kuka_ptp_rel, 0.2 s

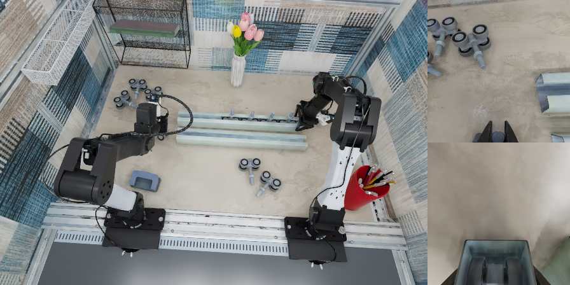R joints -5 129 100 -62 -15 85, 427 -294 27, -1 26 -97, -100 0 1, 55. L joints -8 79 28 16 -8 0, 368 277 93, 81 3 -58, -2 -100 -9, 11. Camera -191 41 877, 51 1 -86, 6 -100 2

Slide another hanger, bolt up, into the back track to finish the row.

R: GRIP(45.4)
L: PTP_REL {A1 -0.60, A2 2.34, A3 0.04, A4 -0.24, A5 -0.33, A6 -0.31}
L: GRIP(0.0)
